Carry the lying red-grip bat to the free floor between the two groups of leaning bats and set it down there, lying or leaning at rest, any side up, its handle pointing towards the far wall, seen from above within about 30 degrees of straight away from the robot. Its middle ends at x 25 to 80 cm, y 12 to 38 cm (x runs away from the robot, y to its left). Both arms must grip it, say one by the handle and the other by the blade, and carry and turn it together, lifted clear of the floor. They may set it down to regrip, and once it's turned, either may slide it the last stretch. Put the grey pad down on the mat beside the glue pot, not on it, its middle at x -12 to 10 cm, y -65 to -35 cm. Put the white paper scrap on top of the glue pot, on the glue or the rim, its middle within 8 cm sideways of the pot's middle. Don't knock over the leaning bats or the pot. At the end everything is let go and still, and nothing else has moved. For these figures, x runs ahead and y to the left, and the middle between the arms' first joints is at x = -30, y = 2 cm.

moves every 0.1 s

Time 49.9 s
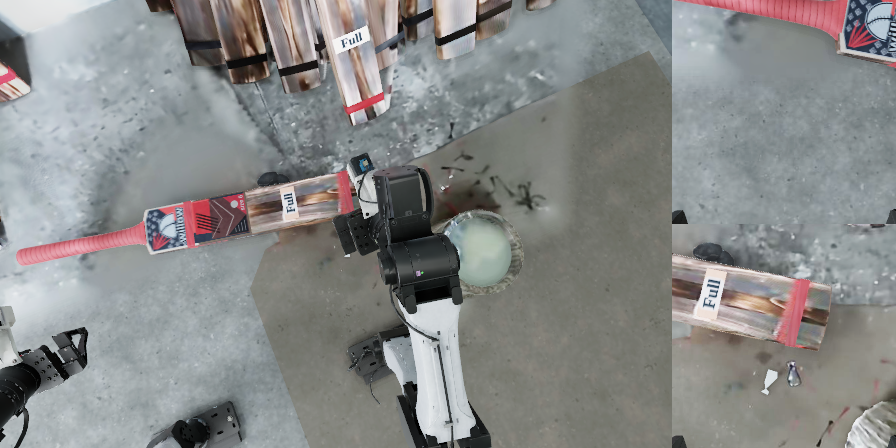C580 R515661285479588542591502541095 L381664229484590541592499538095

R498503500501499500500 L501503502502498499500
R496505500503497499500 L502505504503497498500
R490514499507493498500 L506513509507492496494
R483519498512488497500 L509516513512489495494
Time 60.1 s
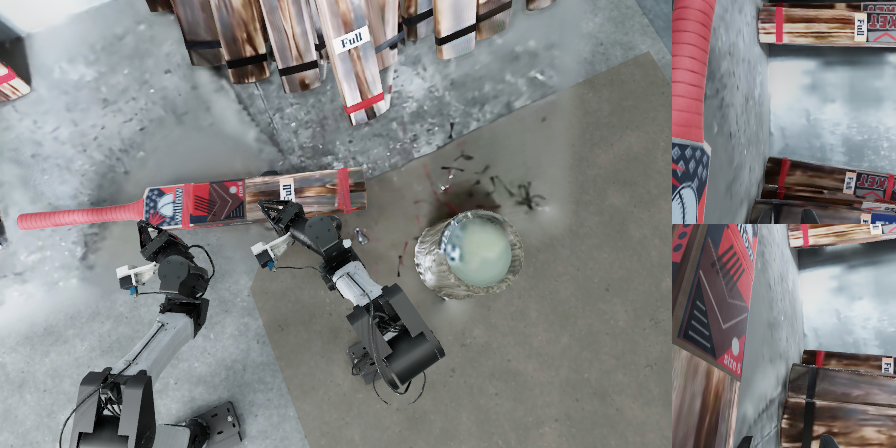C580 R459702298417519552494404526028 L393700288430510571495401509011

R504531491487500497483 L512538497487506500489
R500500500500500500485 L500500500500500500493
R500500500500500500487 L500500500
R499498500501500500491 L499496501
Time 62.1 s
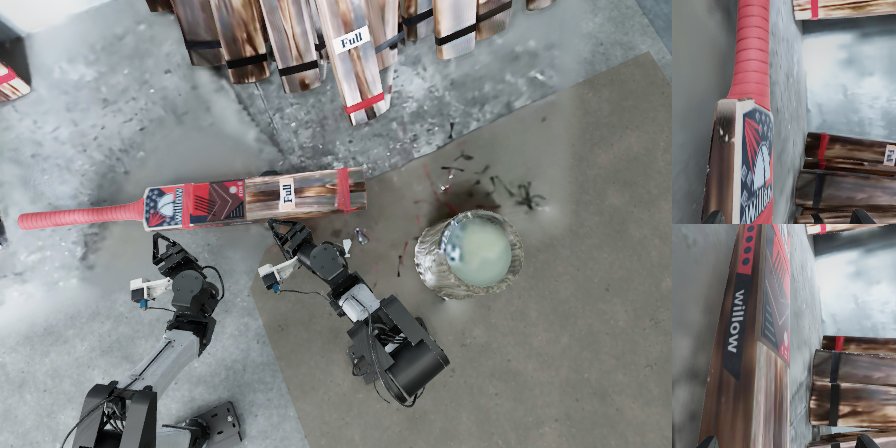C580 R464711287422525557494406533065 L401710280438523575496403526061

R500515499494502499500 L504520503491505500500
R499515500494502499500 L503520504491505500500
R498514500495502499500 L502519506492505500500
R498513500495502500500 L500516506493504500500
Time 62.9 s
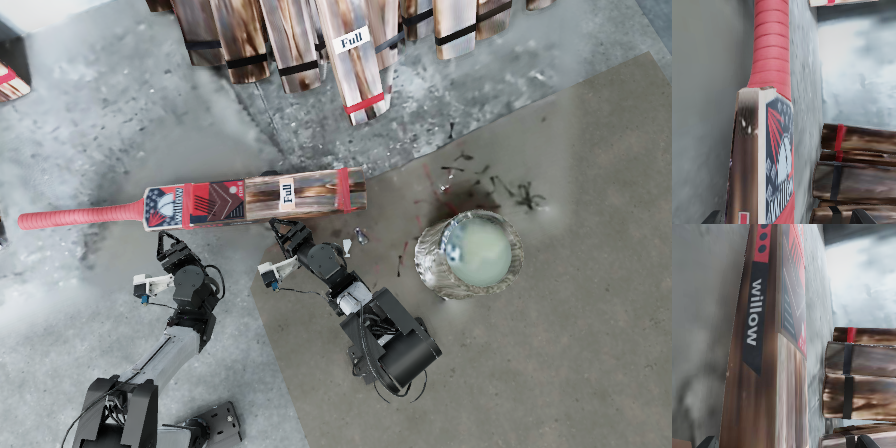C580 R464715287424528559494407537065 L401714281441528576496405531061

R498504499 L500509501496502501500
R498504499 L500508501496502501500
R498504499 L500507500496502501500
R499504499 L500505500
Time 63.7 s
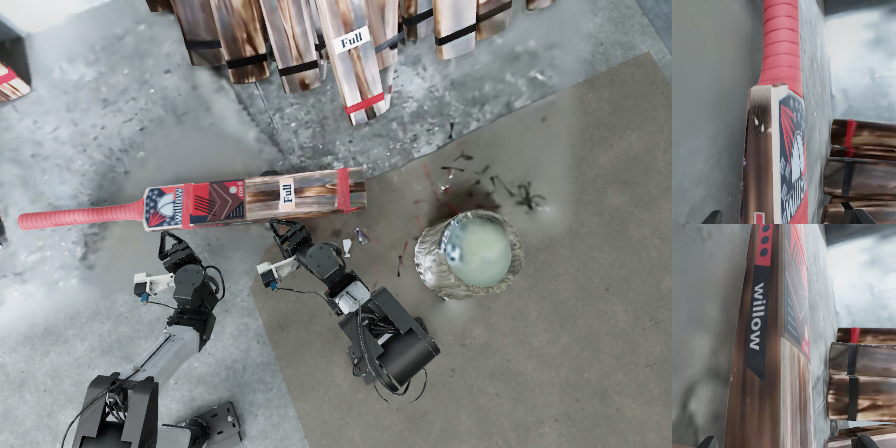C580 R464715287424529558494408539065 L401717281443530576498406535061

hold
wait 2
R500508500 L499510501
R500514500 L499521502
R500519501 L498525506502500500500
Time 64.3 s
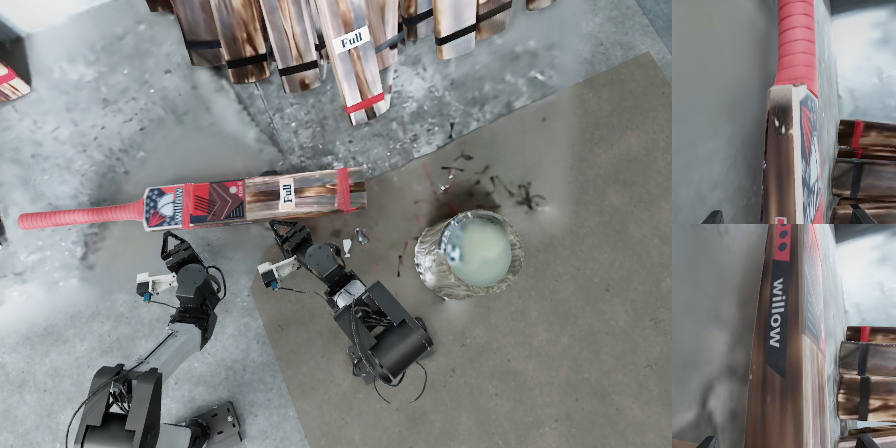C580 R464720287425533557492409541065 L401722281442532575498407538061

R500515501502501501500 L497520510505500499500
R499508504504501502500 L496507516508500499500
R498503507505501503500 L496498521510501499500
R497499512505500504500 L497496519508501500500
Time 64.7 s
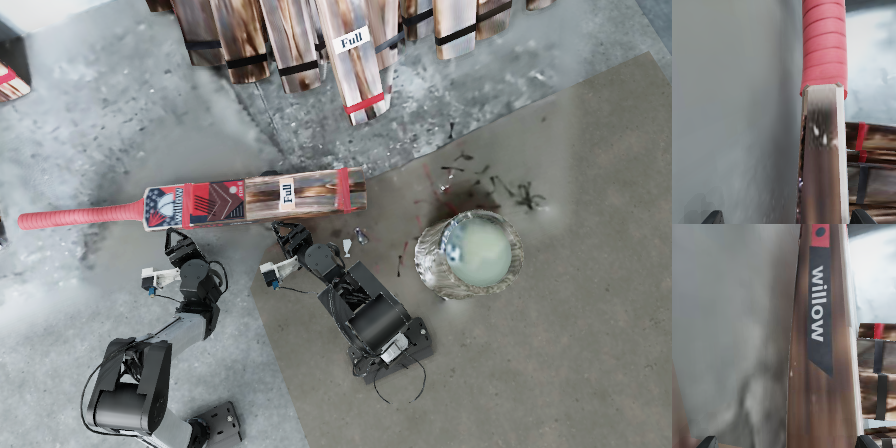C580 R463726288425533558492409542065 L399727286442529576497406534061

R496499516504500503500 L497498516506501500500
R497500516 L497499513504501500500
R499501514 L497500512503501500500
R500502511 L497500511503501500500
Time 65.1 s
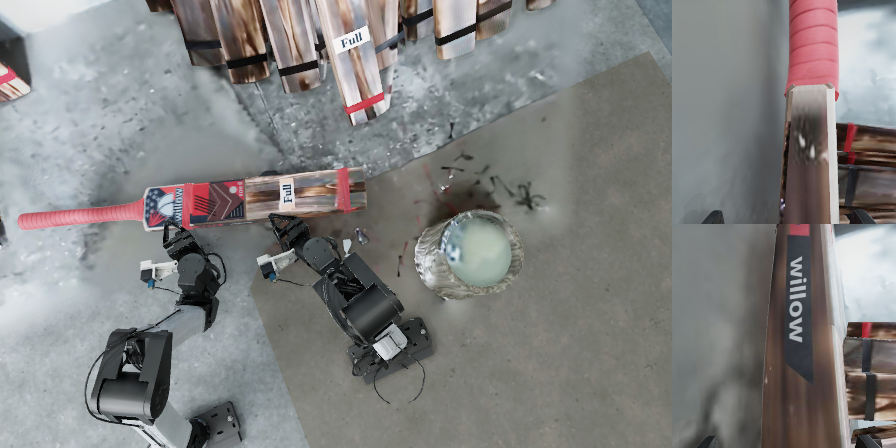C580 R462725292425529559495408539065 L398726290442526577497405530061

R499502510 L497501511
R498503510 L498501511503501501500
R499503510 L498501511
R499504510 L497502511503501500500
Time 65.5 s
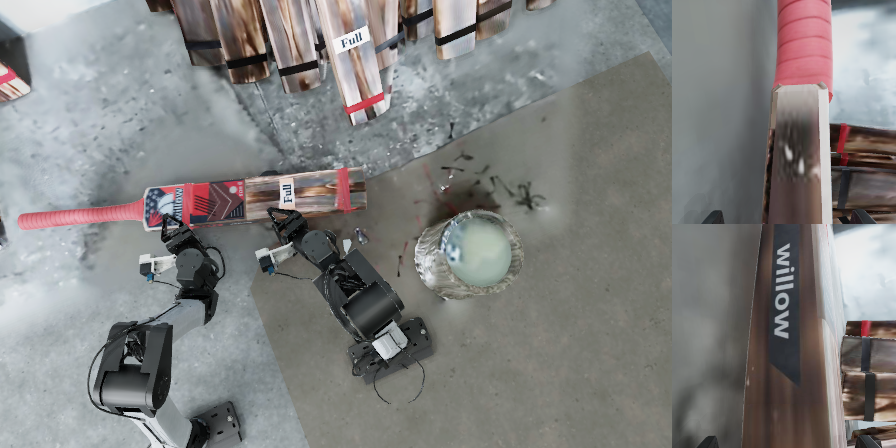C580 R461725296425529559495408539065 L397726294442523578498404526061

R499504510 L497502511
R499502509501498500500 L497501510502501500500
R499501508 L498500508502501500500
R500500507 L499499507
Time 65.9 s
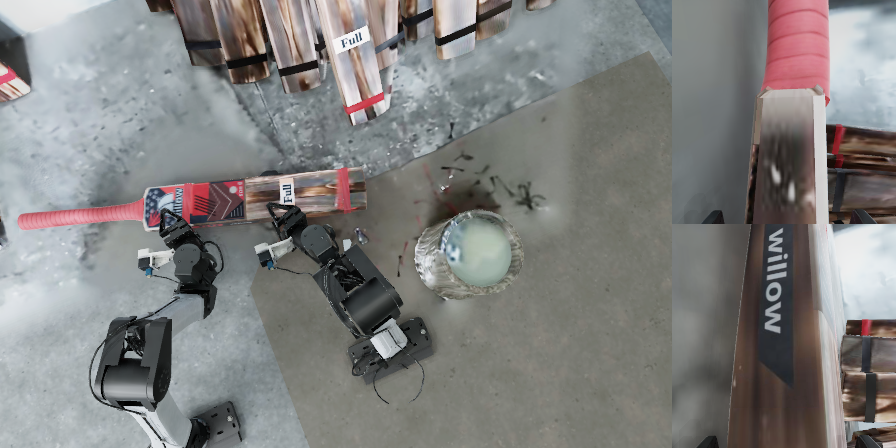C580 R460725299425529559496408539065 L396726298442521579497403524061

R500499505 L500500505
R501499503 L500498503502500500500
R501500501 L501497502
R501501501 L501498501501500500493
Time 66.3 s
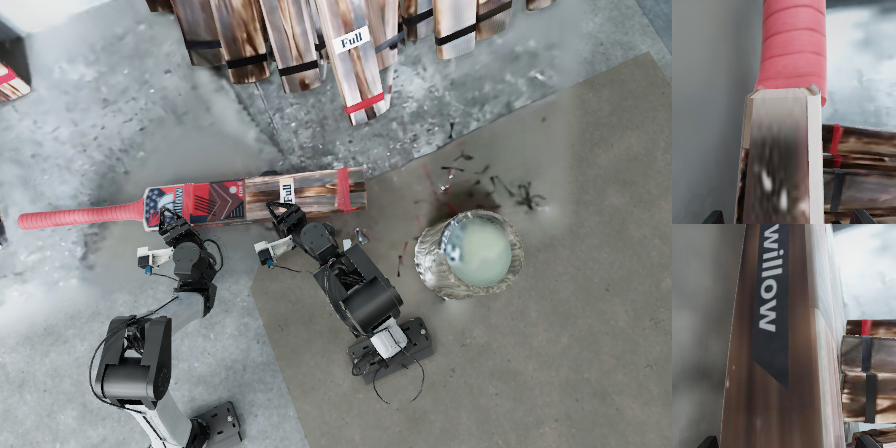C580 R460725300425529559496408539065 L395725298442521579497403523061

R501503502 L501498501501500500493
R501502502502498500495 L501498501501500500483
R501502501502499500495 L501499500501500500483
L501499500501500500483
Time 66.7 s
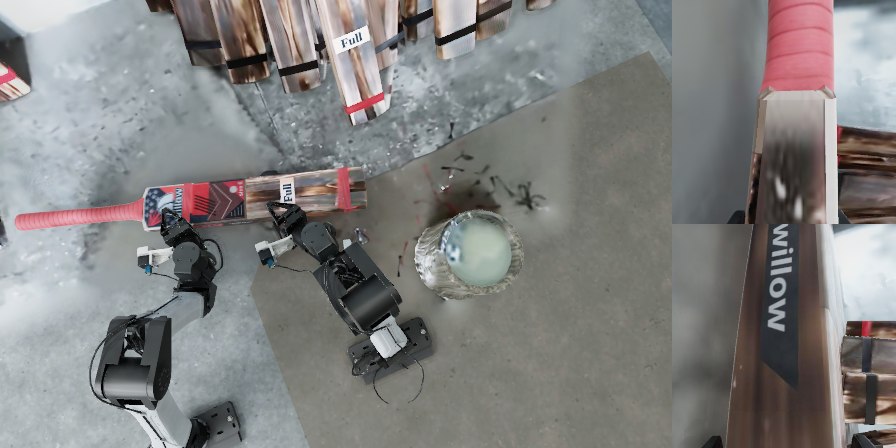C580 R460726300424529559495408539061 L395725299442520579497403523038

L501499500501500500483
L501500500501500500483
L501500500500500501483
L501500500500500501492
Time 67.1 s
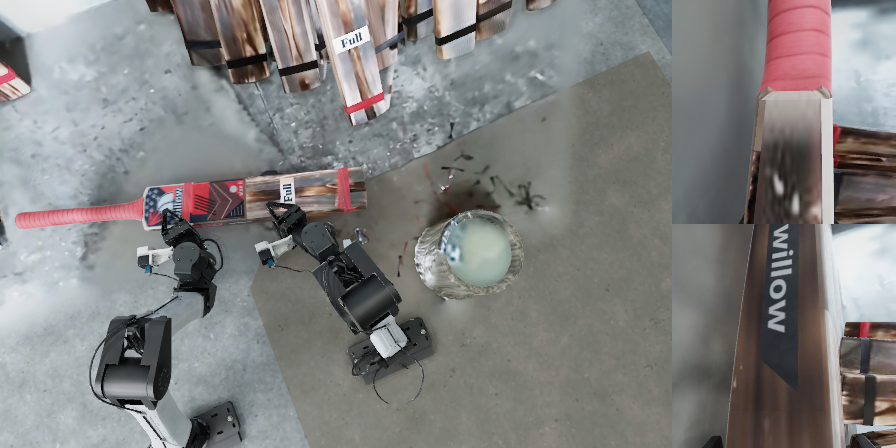C580 R460726300424528559495408538061 L395725299442520579497403523031

L501500500500500500492
R501500501500500500492 L500500500500500500492
R501500501500500500492
R501502500499500499483
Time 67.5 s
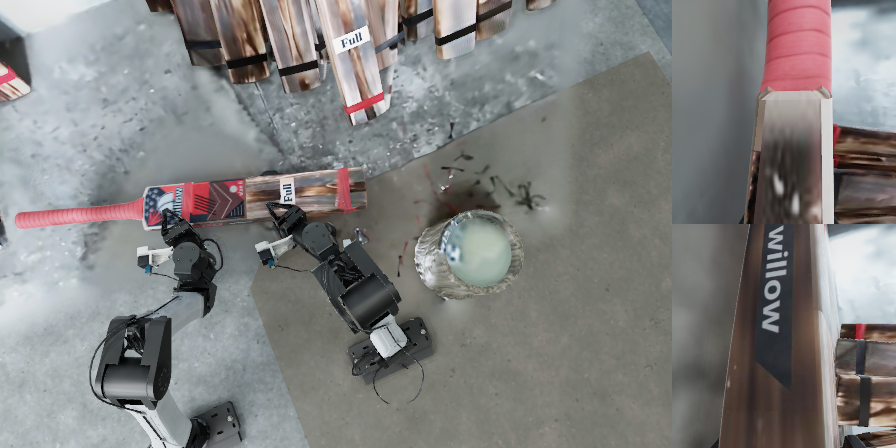C580 R460725300424527559495407537051 L395725299442520579498403522031

R501503500498500499483
R501501501499501500483
R501501501499501500492
R501501501499501500492
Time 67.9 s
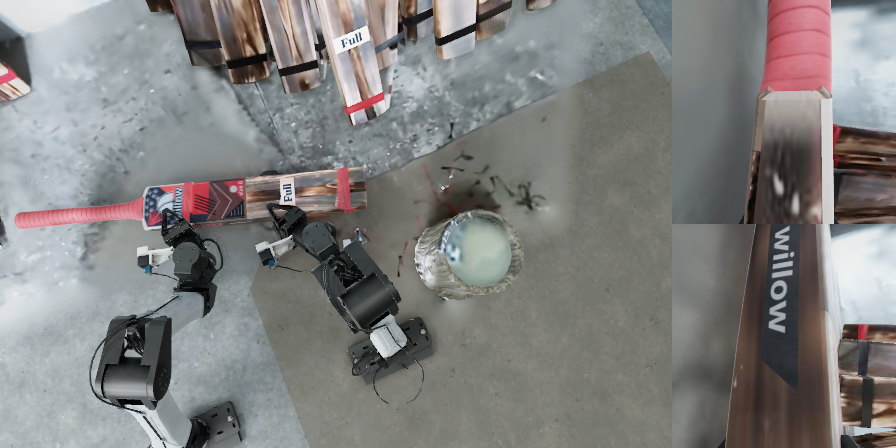C580 R460726300424528558495407537048 L395725299442520579498403522031

R501501501499501500492
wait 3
R500498501 L500497500
R500494501 L500494500
R499489500 L499489500500501500490
R499484498 L498484499
R497479496 L497477499
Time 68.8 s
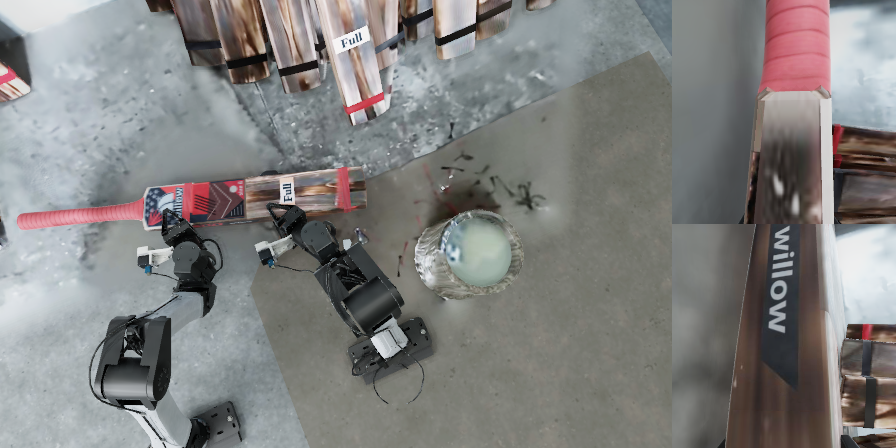C580 R460725300424530558493408539048 L395725299443521579497403524031

R496474495500502501490 L496470499501502501490
R494471495502503502490 L494466499503502501490
R493468496505503503490 L492462499505502501490
R493469498508502503490 L492462500508501501490
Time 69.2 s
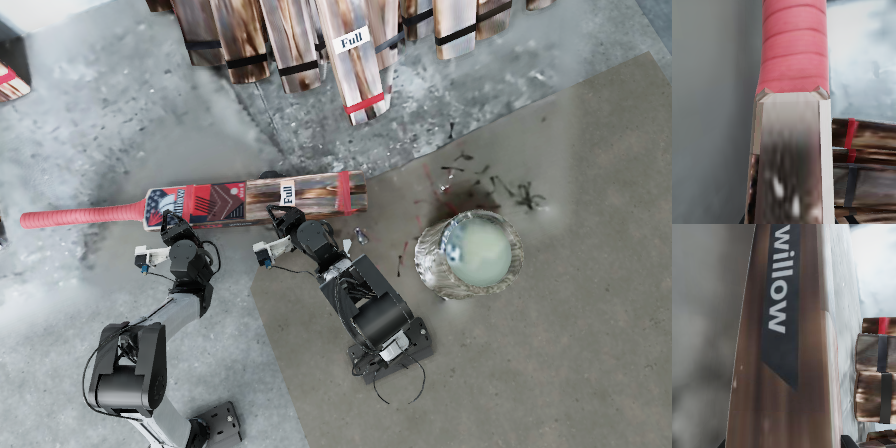C580 R460725298426537557492412547048 L395726298446527579497405531031

R494470501509501504490 L493462501509500501490
R495470502511501504490 L494461502510499501490
R495470502511500504490 L494461502511499502490
R495470503511500504490 L494461502511499501490
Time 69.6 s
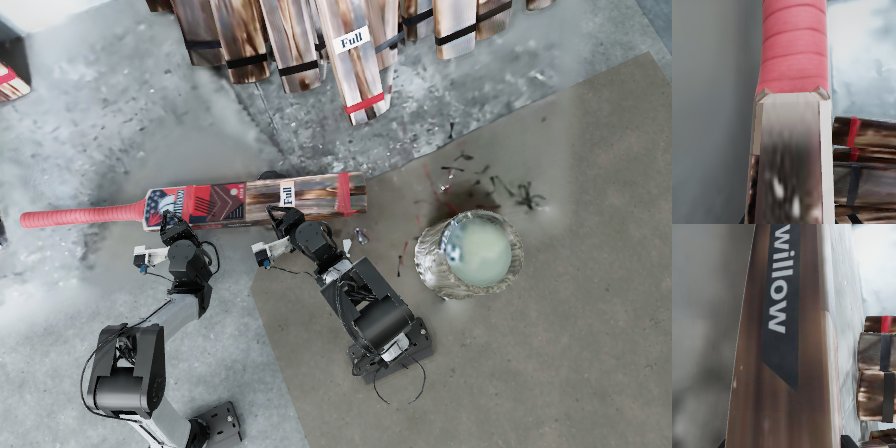C580 R460725298427537557492412547048 L395726298446528579497405532030

R495470503511500504490 L494461502511499501490
R495470504511500504490 L494462503511499501490
R496472506511500504490 L495464505511498501490
R497475507511500504490 L496468505511498501490
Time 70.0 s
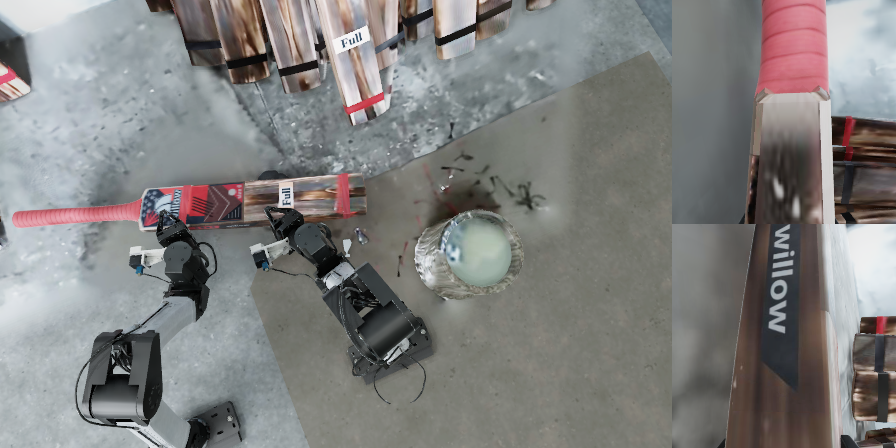C580 R459722297427536558494412547048 L395723297446527580499405531030

R497480506510500503490 L496476505510498500490
R498485506509500502490 L497482504509498499490
R498488505507500501490 L498487503507498498490
R499491503505500501490 L498491502505498498490
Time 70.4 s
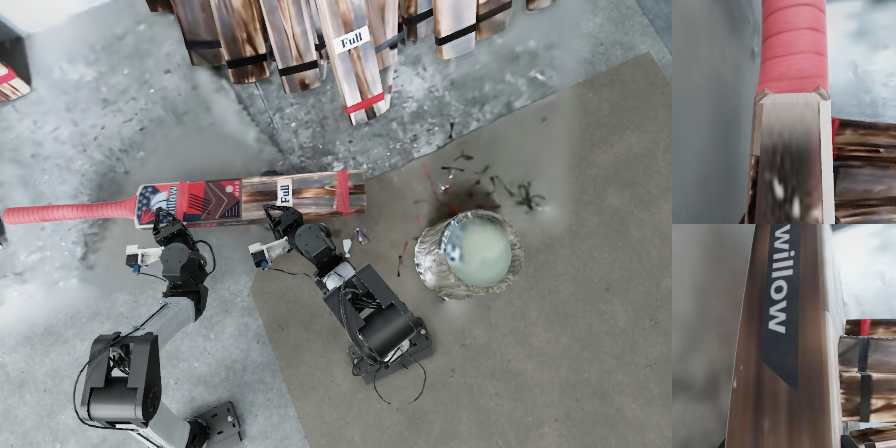C580 R459719298426532559495410542048 L394718298446522581501404526030

R499494502504500500490 L498494502504499498490
R499495502 L498496501503499498490
R499496502 L499497501502499498490
R499498501 L499499501
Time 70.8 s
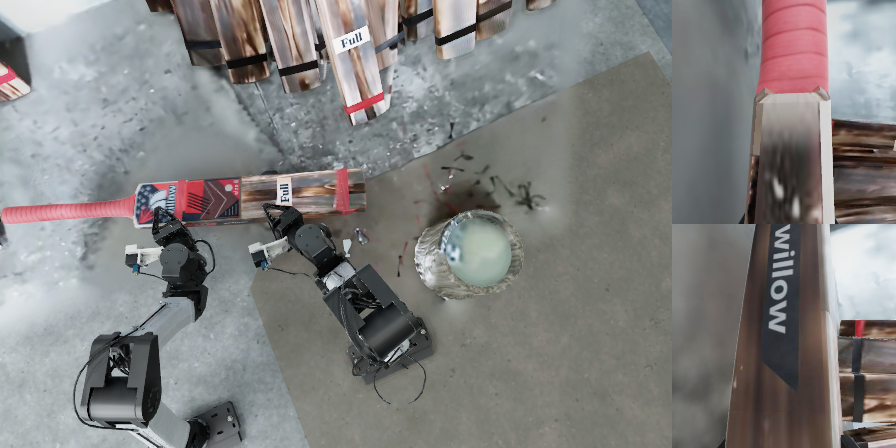C580 R459718298426530560496409540048 L394717298446520581501403524030

R499498501
R499498501
hold
hold
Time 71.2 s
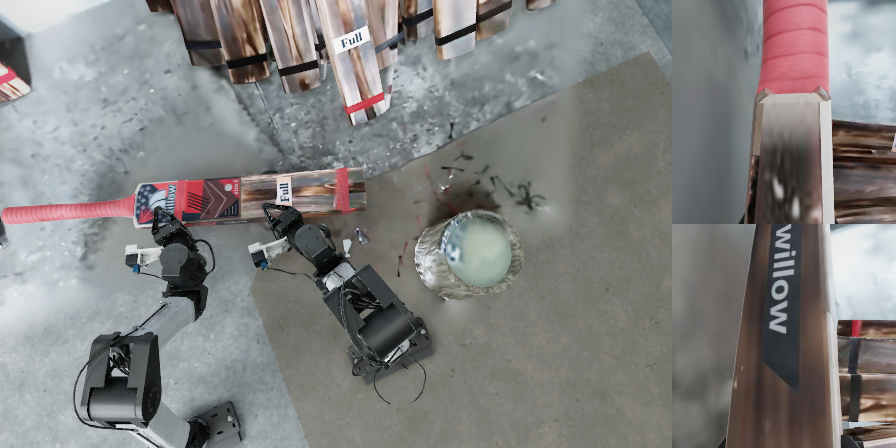C580 R459718298426529561495408538048 L394717298446520582500403524030

hold
hold
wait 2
R497498497498501501490 L496497501500501500490
R494495494498504501490 L494495503500504500490
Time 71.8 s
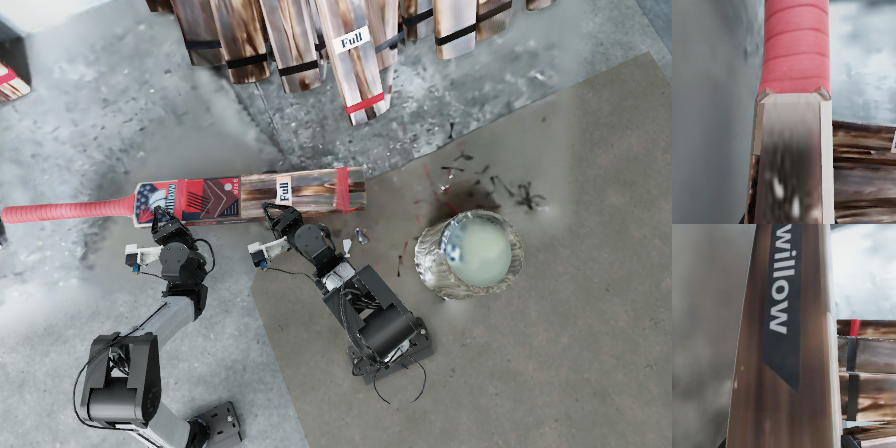C580 R458717298427529562495408538048 L394716299446520582499403523030

R487491489498508501490 L488490508500508500490
R483488485498512501490 L485487513500513500490
R478490482497516502490 L482488518499517501490
R476494481496519502490 L482491521498521501490
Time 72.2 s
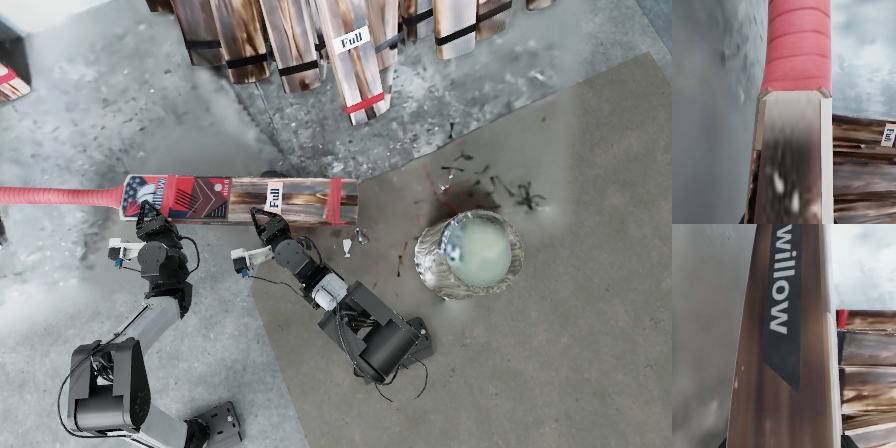C580 R453713295433528569498406535048 L389712301452519586499402521030

R474499479495521502490 L483497523498523501490
R474504479495522501490 L485503523497525501490
R474508480494523501490 L488508523497525501490
R472514481494524501490 L489514523496525501490
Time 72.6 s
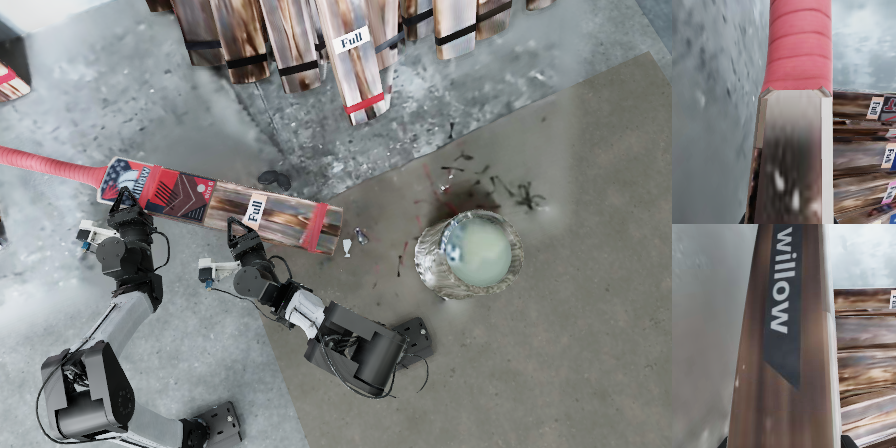C580 R442707288447524581505405531048 L380705308470516594503402518030

R471522481493524501490 L491525522494525501490
R472528480492524500490 L494534522493526500490
R474531481492524500490 L499539521493526499490
R476530482493523499490 L502539520493526499490
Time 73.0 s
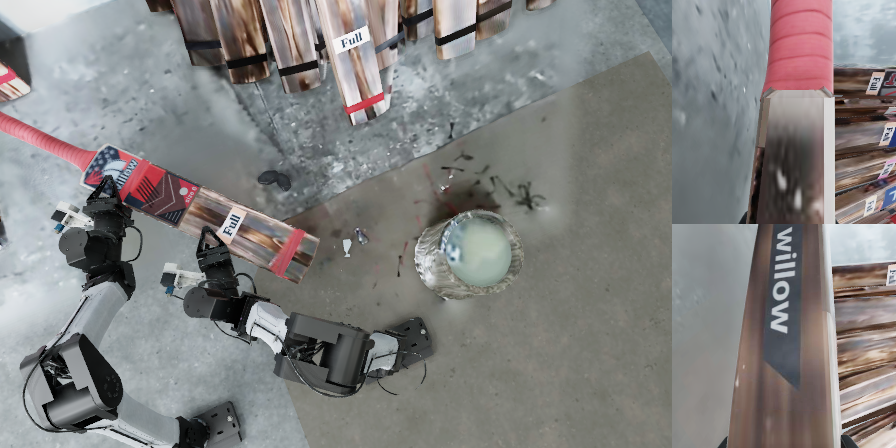C580 R428706283463523590513405530048 L371704314488516598508402517030

R479530483493522499490 L506538517494524499490
R483529485494521499490 L509537516494523499490
R487529486495520499490 L513537514495522499490
R490529487496518498490 L515537513495522499490
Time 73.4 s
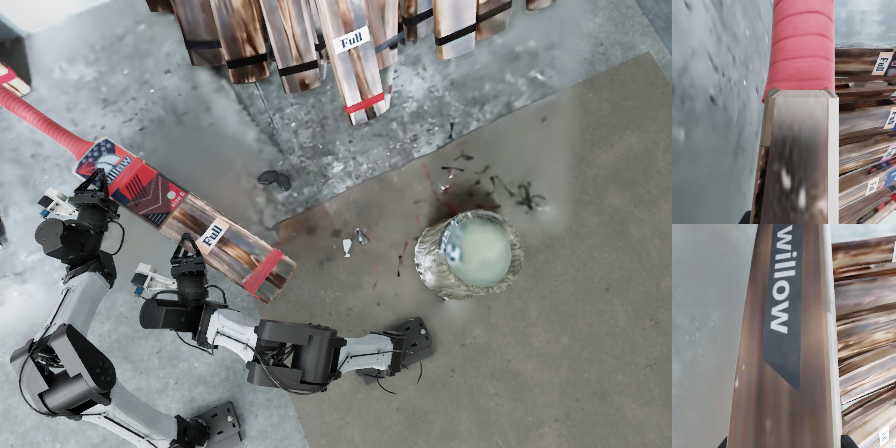C580 R415708279480525595520407529048 L365706320504516599511402516030

R493528488497516498490 L518538511495521499490
R495527488497515497490 L519538509495520498490
R498527489497513496490 L520539508494519498490
R500526489498512495490 L521540506494518497490
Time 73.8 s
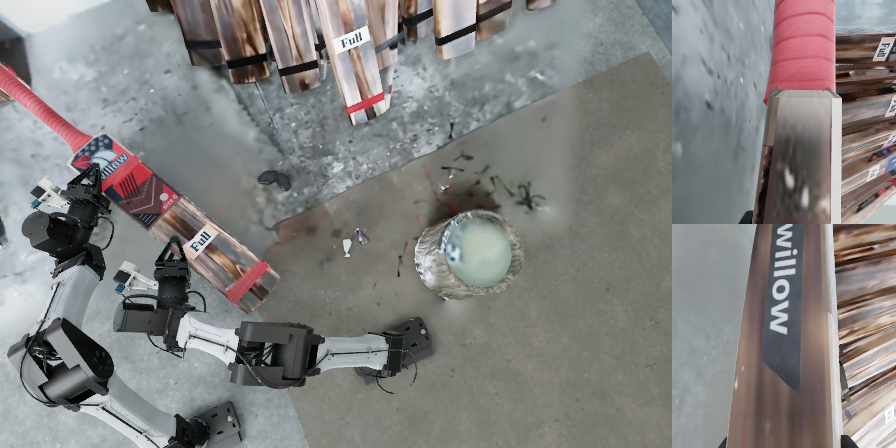C580 R408710278491526596526408528048 L362706323512516598514402514030

R503526489498510495490 L523541505494518497490
R505526489498509494490 L525543504494517496490
R507527489499508493490 L526545503493517495490
R508527490499507493490 L526546503493516495490
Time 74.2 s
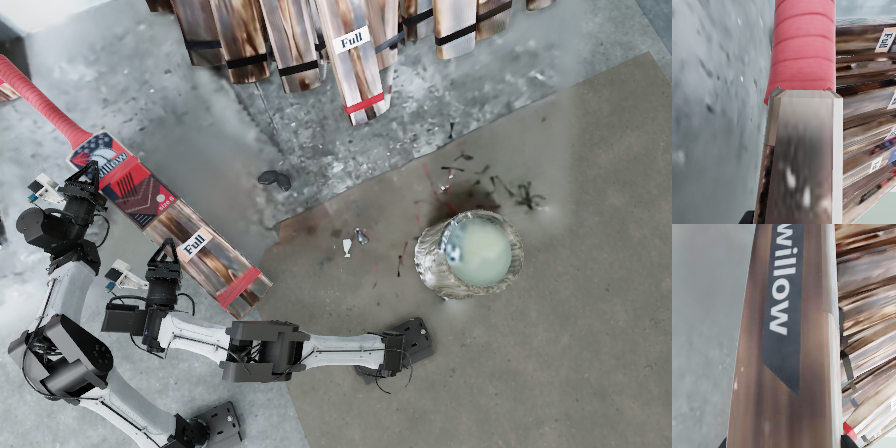C580 R405712277496527596529408527048 L360707324516516597516402513030

R511530490499506493490 L527549501493515495490
R514531491499505492490 L528551500493514495490
R516531491499504492490 L528551499493513494490
R516529492500503492490 L528548498493512494490
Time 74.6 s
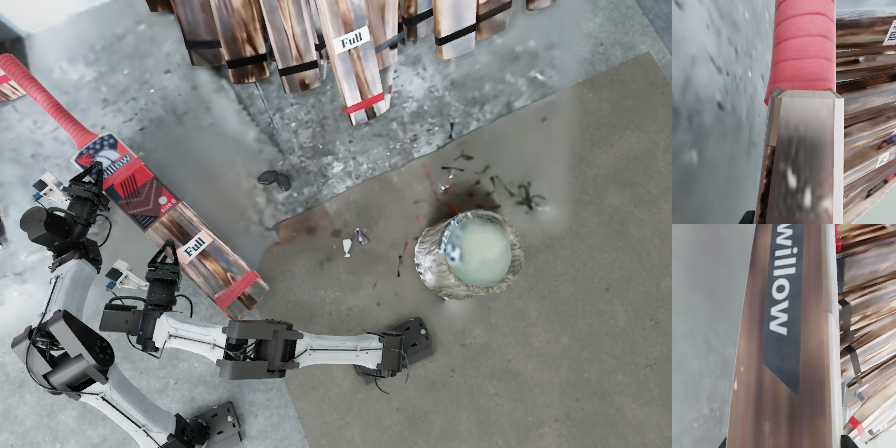C580 R403716277499528596531409527048 L360711325519516597516402513030

R516528492500503492490 L527547498494512494490
R516528492501502492490 L527546498494512494490
R516530492501502492490 L527548498494512495490
R516530492501502492490 L527548498494511495490
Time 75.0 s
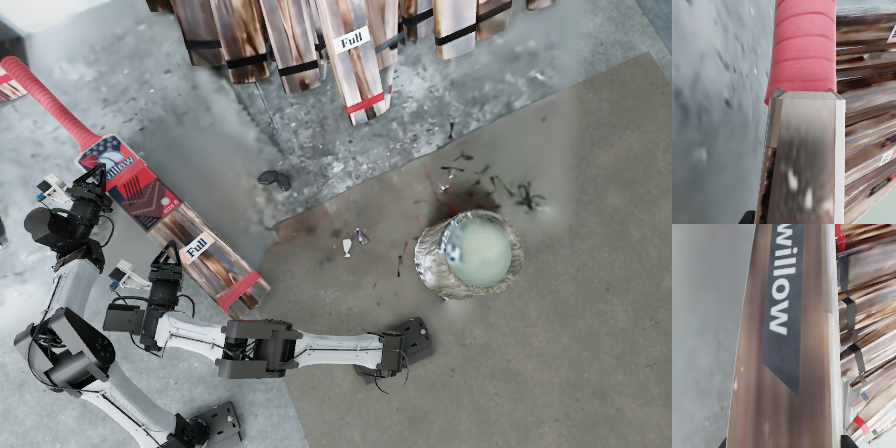C580 R404719277499529596531409528048 L361714325520516597516402513030

R515526492501502491490 L526545498494511494490
R515523492501503491490 L526542498494511494490
R515522492501502491490 L526541498494511494490
R515521492501502491490 L526539498494511495490
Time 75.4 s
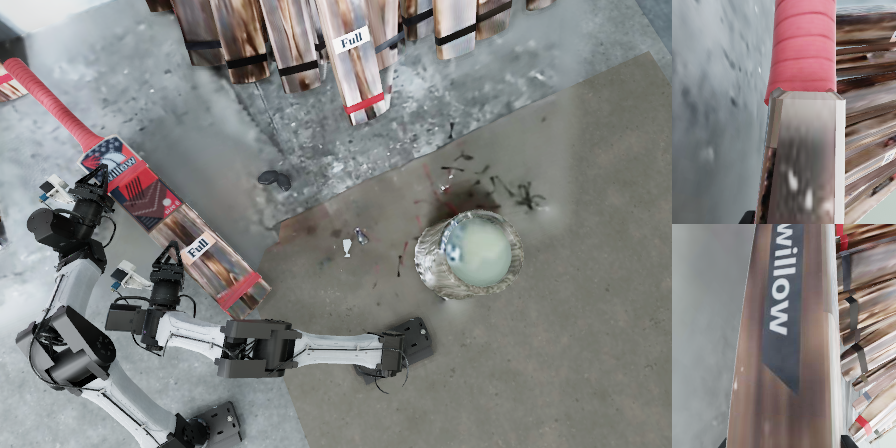C580 R404720277499529596531409528048 L361715325520516596516402513030

R515519493501502491490 L526538498494510495490
R515519493501502491490 L526538498494510495490
R515518493501502492490 L524536497494510495490
R514513493501502492490 L521530496494509495490
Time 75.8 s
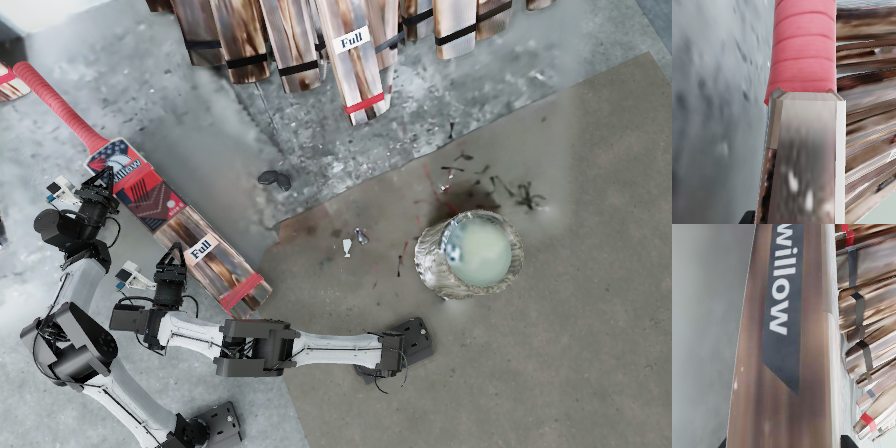C580 R404724276500529596531409528048 L362719325522517596516402513030

R513505494501502492490 L518521496495508495490
R511501496502501493490 L514513496496506497490
R509500499501501493490 L510511497496505498490
R507500501501501494490 L506509497496503498490
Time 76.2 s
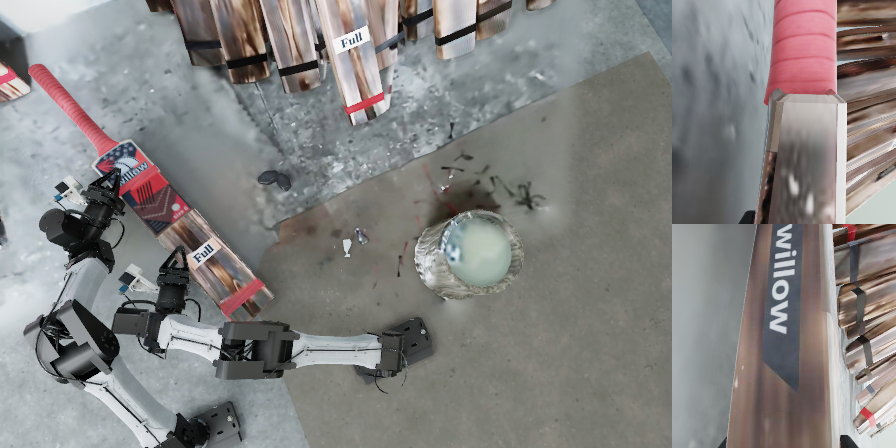C580 R406725274501529596530409528047 L365722325527517595514402514030

R506500502501501494490 L505509497496502498490
R505500502501500495490 L504509498497501499490
R503499503501500495490 L502507498497500499490
R503499504501500496490 L501506499
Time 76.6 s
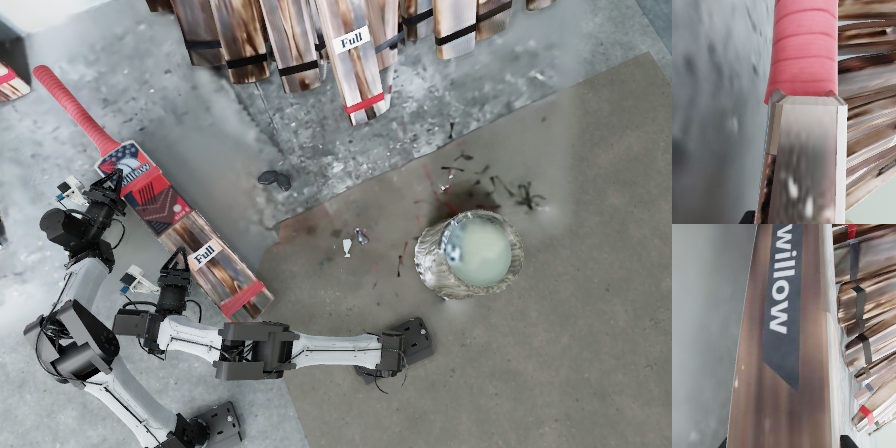C580 R407725274501530596529408528047 L366723325529518594513402515030

R503499504501500496490 L501506499
R502499504501500497490 L501505499
R502499504501500497490 L501503499
R502499504501500497490 L500502499
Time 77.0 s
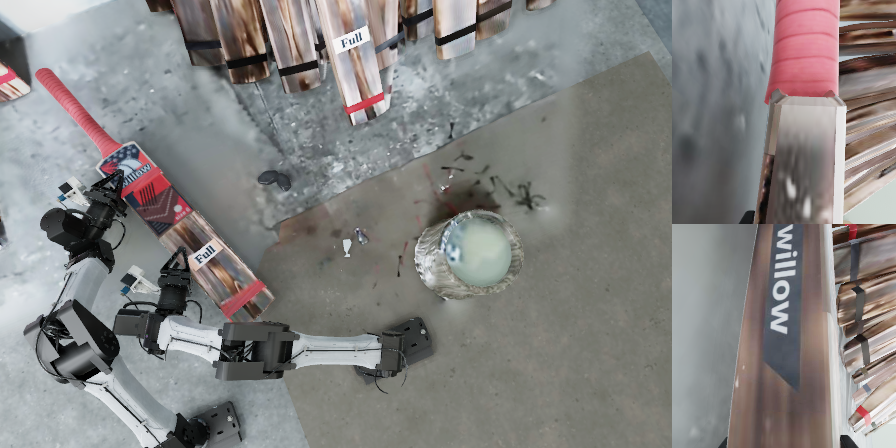C580 R407725274501530596527408528047 L366724324529520593512402517030

R502499503 L500501500
R501499503
R501499502
hold
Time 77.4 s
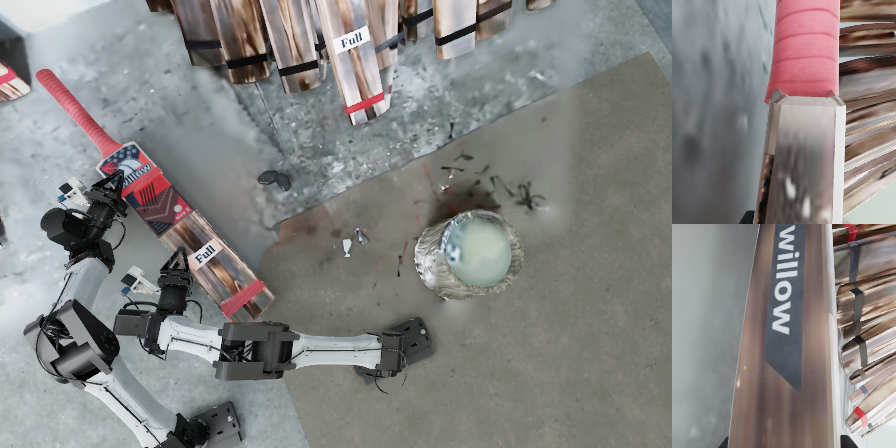C580 R407725274501529596525407528047 L366724324529520593512402518030

hold
hold
hold
hold
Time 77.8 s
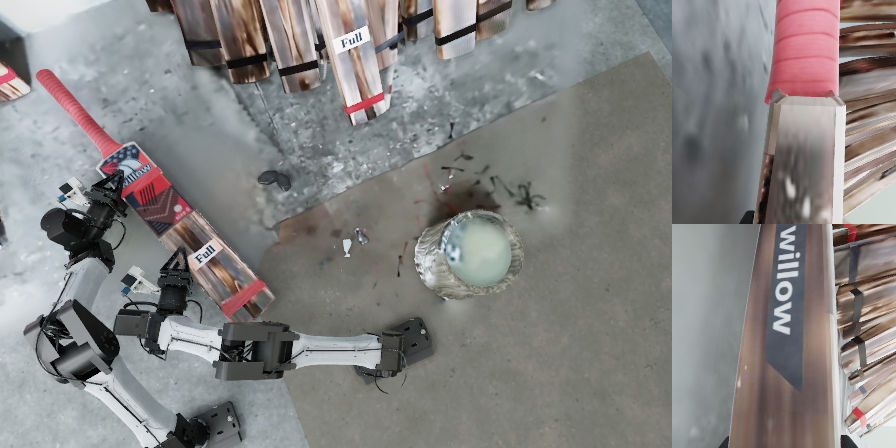C580 R407725274501529596525407528047 L366724324529520593512402518030

R500500500500501501514 L500500500501500501514
L500500499
R499501500497501506522 L499499499500500503533
R497512498488499512513 L493499499498498505523
